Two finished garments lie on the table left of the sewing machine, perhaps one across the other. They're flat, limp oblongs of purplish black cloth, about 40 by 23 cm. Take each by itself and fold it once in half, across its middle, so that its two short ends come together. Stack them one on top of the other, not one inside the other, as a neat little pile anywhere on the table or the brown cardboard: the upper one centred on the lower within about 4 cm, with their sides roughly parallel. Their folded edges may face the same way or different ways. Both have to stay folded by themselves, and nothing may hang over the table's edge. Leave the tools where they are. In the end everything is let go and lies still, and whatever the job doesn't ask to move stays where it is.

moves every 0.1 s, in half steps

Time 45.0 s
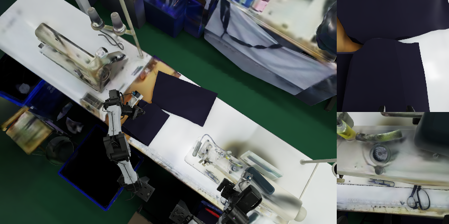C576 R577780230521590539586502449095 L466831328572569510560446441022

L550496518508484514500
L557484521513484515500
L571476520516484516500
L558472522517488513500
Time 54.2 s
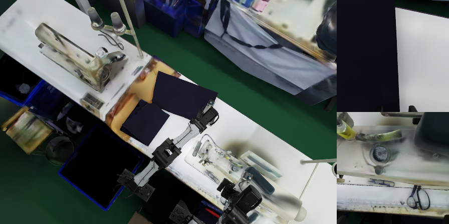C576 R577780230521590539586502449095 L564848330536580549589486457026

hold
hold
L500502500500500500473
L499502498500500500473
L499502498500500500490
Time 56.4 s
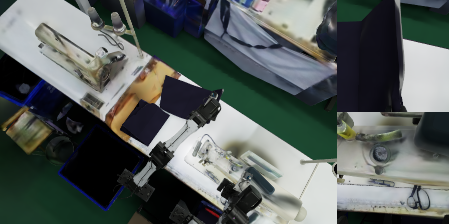C576 R577780230521590539586502449095 L563820331544580541587473458009

L452358519499500474492
L442358522496502471492
L433366526495504469492
L424374535498502467492
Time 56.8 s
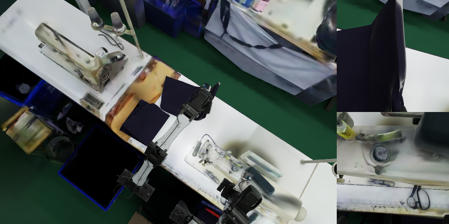C576 R577780230521590539586502449095 L556809336550578537585464461009

L423390530498504467492
L455410513501506474492
L458422510503508473492
L453426517503508473492
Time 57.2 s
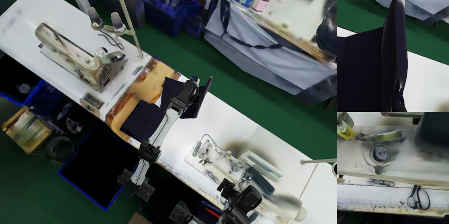C576 R577780230521590539586502449095 L543803342557575533581452467009

L439426524503508470492
L446428521508506477492
L443436524508504477492
L446444521508506477492
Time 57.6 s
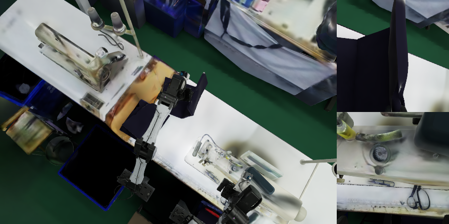C576 R577780230521590539586502449095 L533802347563571531578444470009

L439450524507508475492
L452450519509508479492
L447460526509506479492
L449472525508508480492
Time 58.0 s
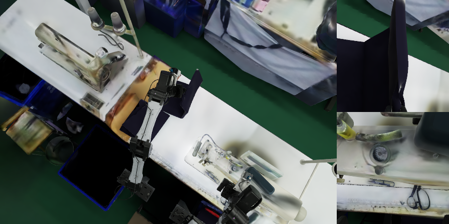C576 R577780230521590539586502449095 L523800352569566530573438472009

L442484529506508478492
L457488526507506483492
L455506530504506485492
L456520531504508485492
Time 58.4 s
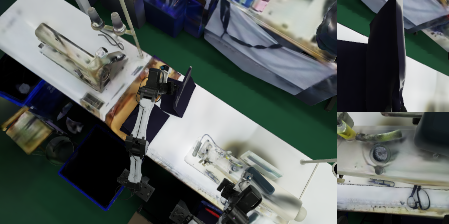C576 R577780230521590539586502449095 L513801356572562529569433473009

L445526537503508483492
L456510531507508485492
L453506531509506489492
L457506529513508491492
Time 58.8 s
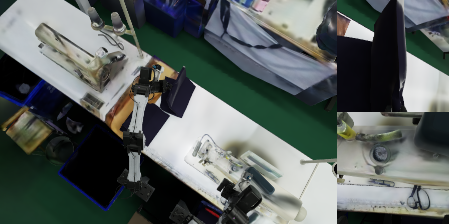C576 R577780230521590539586502449095 L504808360575561527566429476009

L450512533513508491492
L459508529511506492492
L453520531513504493492
L457526529515506497492
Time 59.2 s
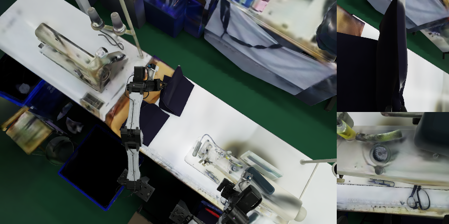C576 R577780230521590539586502449095 L497814364576559527565428476009

L459526529515506497492
L455540533514506499492
L453546534516504501492
L467528526516506501492
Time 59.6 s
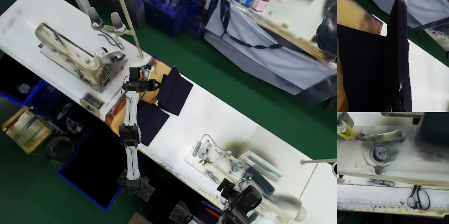C576 R577780230521590539586502449095 L490823367575561527566429475009

L471532525517506503492
L474544526518506504492
L479536522515506504492
L479546522513504505492
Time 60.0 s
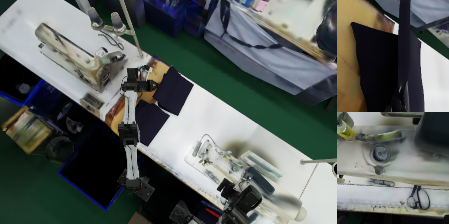C576 R577780230521590539586502449095 L487829369574561528567431472009

L481552518512502506492
L486552518512502506492
L487546517511502505492
L487536517512502503492
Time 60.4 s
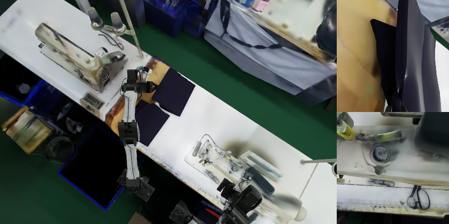C576 R577780230521590539586502449095 L485837369573562528568433470009

L489530515512502503492
L488528514511502505492
L491524514511502505492
L491524514511500505492
